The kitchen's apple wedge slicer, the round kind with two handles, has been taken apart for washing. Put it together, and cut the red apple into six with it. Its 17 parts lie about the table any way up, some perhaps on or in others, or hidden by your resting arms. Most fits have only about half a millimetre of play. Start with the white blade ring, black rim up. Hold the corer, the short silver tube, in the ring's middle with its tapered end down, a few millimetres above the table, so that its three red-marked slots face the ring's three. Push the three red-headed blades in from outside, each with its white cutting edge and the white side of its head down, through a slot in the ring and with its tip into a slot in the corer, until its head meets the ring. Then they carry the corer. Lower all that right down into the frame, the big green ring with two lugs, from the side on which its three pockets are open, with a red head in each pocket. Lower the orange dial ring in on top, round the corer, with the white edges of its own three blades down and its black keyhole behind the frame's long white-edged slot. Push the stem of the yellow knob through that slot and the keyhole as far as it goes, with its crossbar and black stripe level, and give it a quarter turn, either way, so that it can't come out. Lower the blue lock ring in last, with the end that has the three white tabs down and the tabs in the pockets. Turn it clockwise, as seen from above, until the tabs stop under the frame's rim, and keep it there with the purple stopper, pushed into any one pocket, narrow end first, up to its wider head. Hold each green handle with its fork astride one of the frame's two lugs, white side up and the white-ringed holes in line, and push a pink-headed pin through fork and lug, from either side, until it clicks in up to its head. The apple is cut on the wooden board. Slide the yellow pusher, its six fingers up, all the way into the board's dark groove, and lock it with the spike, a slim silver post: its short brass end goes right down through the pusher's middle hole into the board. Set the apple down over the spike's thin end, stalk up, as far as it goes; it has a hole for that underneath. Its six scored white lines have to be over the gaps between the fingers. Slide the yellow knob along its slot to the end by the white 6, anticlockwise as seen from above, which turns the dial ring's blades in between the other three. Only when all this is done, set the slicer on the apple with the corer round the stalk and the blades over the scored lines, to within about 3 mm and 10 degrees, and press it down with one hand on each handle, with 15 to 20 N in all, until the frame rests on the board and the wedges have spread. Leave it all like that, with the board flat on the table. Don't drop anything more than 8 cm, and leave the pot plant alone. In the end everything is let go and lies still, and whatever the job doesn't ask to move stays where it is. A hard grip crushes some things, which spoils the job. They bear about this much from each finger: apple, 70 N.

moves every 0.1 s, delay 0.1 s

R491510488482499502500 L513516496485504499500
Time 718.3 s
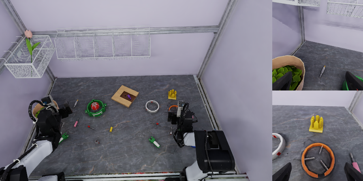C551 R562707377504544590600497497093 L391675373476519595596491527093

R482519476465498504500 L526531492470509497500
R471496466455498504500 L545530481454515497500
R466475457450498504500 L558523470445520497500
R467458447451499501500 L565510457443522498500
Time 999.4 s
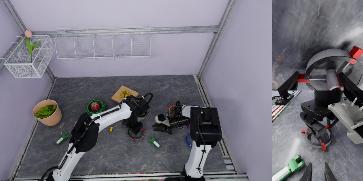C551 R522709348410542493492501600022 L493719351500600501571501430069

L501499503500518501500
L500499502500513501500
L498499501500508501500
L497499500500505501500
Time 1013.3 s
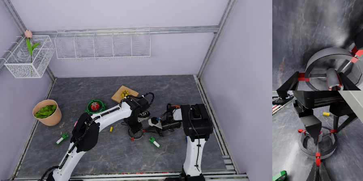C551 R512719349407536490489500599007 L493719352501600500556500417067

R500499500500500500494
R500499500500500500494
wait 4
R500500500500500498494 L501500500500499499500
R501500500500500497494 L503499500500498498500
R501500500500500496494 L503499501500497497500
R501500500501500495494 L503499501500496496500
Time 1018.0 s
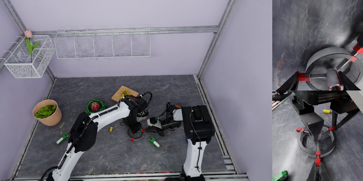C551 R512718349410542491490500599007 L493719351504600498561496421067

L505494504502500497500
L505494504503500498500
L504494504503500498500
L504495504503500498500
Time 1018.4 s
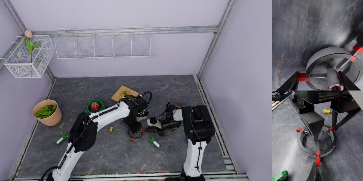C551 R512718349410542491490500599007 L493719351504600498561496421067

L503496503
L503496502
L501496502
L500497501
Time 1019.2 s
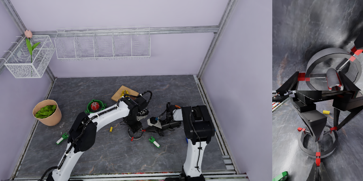C551 R512718349409541491490500599007 L493717352505600500562497421067

R500502500
R500502501
R500502501
R500502501
R500502501
R501502501
R501502501
R500502501
hold
R501502501 L500501500
L500502500
L500503500
L501503500
L500504500
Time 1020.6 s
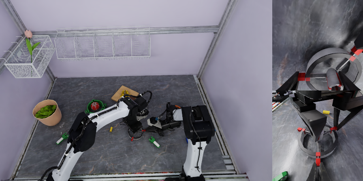C551 R512718349409541491490500599007 L493717352506600500562497421067

L500504500
L500505500
L500505499
L499505499
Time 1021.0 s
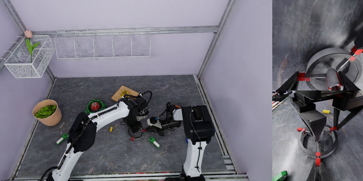C551 R512718349410542491490500599007 L493718353506600501562497421067

L499505499
L500503499
L500503499
L500503499
L499503500
L499502499
L499502499
L500502499
L500502500
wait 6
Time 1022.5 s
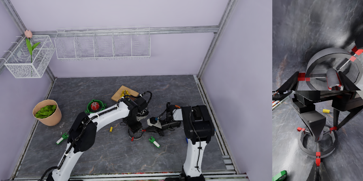C551 R512718349410542491489500599007 L493718353506600501562497421067

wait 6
R499499499500499501494
R499499499501499503494
R500499500501499504494
R500499501502499504494
R500499501501499503494
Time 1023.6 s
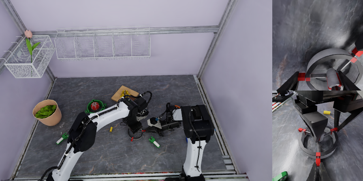C551 R511718348409540490488499599007 L493718353506600500562497421067

R501499501
hold
hold
hold
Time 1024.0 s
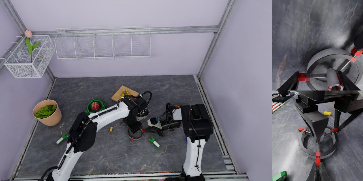C551 R511719349408538489487498599007 L493718352505600500562497421067

hold
hold
hold
hold
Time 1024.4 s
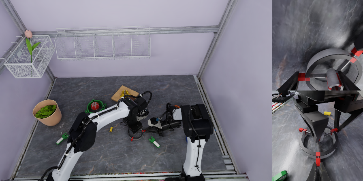C551 R512718349408538489487498599007 L493718352506600500562496421067

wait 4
R499501502
R497501503
R497502502
R497502501
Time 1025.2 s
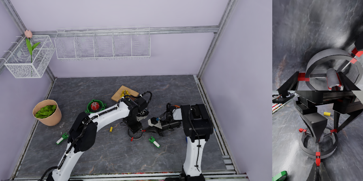C551 R512718349408538489488499599007 L493719352506600500562496421067

R497501502
R497501502
R496501501
R495501501
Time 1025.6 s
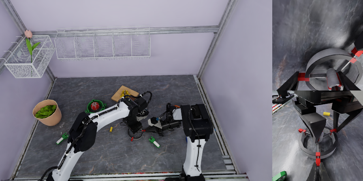C551 R512718349408537489488499599007 L493719352505600500562497421067

R496501500
R496501498
R497501497
R497501497
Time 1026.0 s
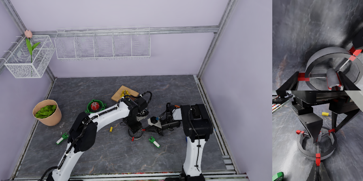C551 R511718350408537490489499599007 L493719353505600500562497421067

R497501497
R497501497
R498501497
R499501497
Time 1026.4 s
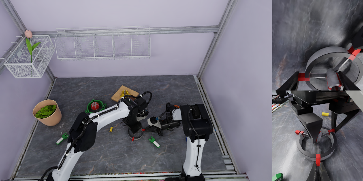C551 R511719350408537490489498599007 L493719352505600500562497421067

R499500498
R499500498
R500500498
L502500501
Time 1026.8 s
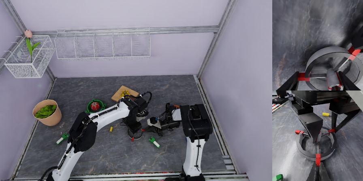C551 R510719349408537490489498599007 L493719352504600499562497421067

L502500502
L502500502
L502500502
L502500501
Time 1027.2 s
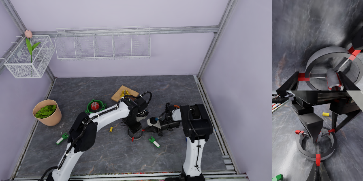C551 R510719349408537490488498599007 L492719352504600499562497421067

L502500501
L502499501
L502499501
L502499501
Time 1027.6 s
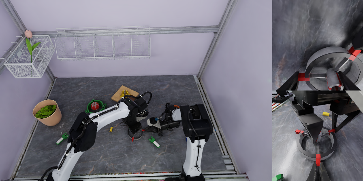C551 R510719349408538490488498599007 L493719352504600499561497421067

L502499501
L502499501
L502499502
L502499502
L502499502
R501500499 L502499501
R503500499 L502499501
R503500500 L501499502
R504500501 L501499502
R503500501 L500499503
R503500501 L500499502
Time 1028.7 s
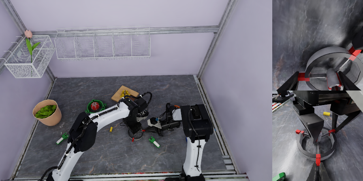C551 R511719349408538490488498599007 L493719351505600498561496421067

R503501501 L500499502
R503501501 L500499502
R502501501 L499499502
R502501501 L498499502
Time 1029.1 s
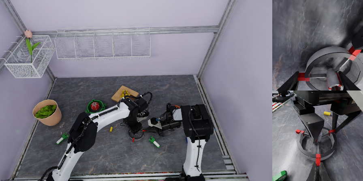C551 R512718349408538490488498599007 L494719351506600498561495421067

R501501501 L498499502
R501501501 L498499502
L498499502
L498499502
L498499502
L498499502
L498499501
R501501499499499500494 L498499501
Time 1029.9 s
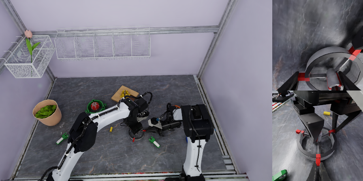C551 R512718349408538490488498599007 L494719351506600499561495421067

R502501497498498499494 L499499501500499501500
R503500497498498499494
R503500497498497499494 L499499500500498501500
R503500499499497498494 L500499497
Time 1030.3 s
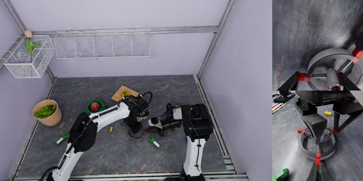C551 R512718348408538488486499599007 L494719352506600500562496422067

R503500498498497498494 L500499497499497500500
R503500498498497498494 L501499497499497500500
R503500497497497498494 L501499497499497500500
R502500498498498498494 L501499497499497500500
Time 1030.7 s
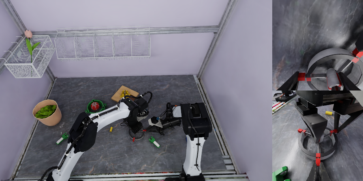C551 R513718349409539485483499599007 L494719352506600500564496424067

R502499499498498498494 L501500497499497500500
R502500499498499498494 L502500497
R502500499 L502499497
R502500498 L501499496
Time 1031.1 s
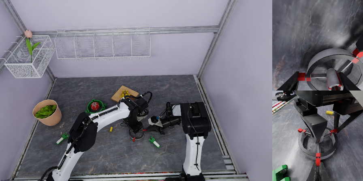C551 R513718350410540483481499598007 L494719352507600500566496425067

R502500498 L501500496
R502501498 L501500496
R501501498 L501500497
R501501499 L501500497
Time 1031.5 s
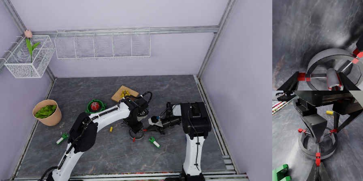C551 R513718349410540483481500598007 L495719352507600501567496426067

L500500498
L500500498
hold
hold
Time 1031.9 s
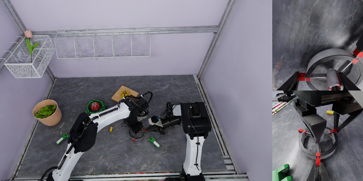C551 R513718349410540483481501598007 L495719352507600500567496426067

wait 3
R500502501
R500502501
R500502501
R500502501
R500503501
R500503501
R500502501
R500501502
R500501502
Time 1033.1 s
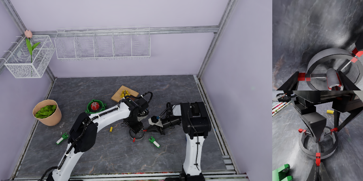C551 R513718349410540482482502598007 L495719352507600500567496426067

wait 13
R500500502501501500494
R500500503501502500494
R500500503501503500494 L500501499
R500500501501503500494 L500502499
L500502498
R502500499501503499494 L500502498
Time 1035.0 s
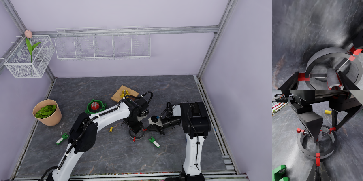C551 R513719350409539484484502599007 L495719352506600501567497426067

R502500498501502498494 L500502498
R502500497 L500502498
R502500497 L500502498
R502500497 L500502499
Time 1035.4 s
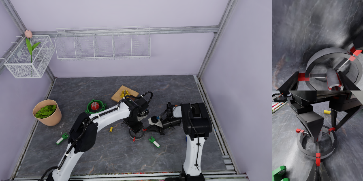C551 R513719350409539487486500599007 L495719352506600501567497426067

R502500497 L499502499
R502500497 L499502499
R502500497 L500502498
R501500497 L500502498
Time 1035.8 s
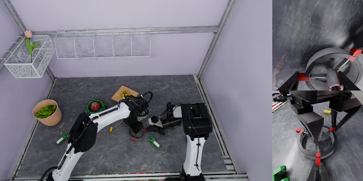C551 R513719350409540487486500599007 L495719352506600501567497426067

R501500497
R500500497
R500500497
R500500497
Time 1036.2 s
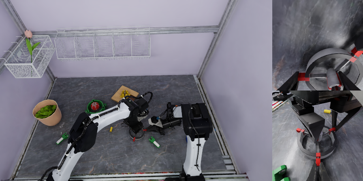C551 R513719350410541487486500599007 L495719352506600501567497426067

R500500498
hold
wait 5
R499500498
R499500498
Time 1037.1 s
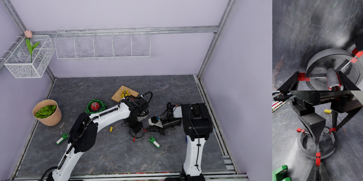C551 R513718349410541487486501599007 L495719352507600501567496426067

R499500498499499500494
R499500499
R499499499
R498499500500498500494
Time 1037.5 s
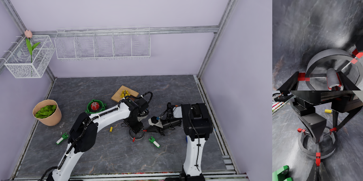C551 R513718349410541486486502599007 L495719352507600501567496426067

R498499500
R498499500500497500494
R497500500501497501494
R497500501500497502494
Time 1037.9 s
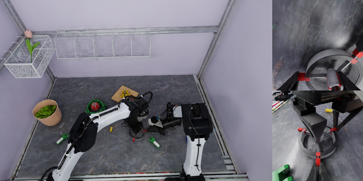C551 R514718349411542485484502599007 L495719352507600501567496426067

R497500501500498502494
R497500501
R497500501
R497500501
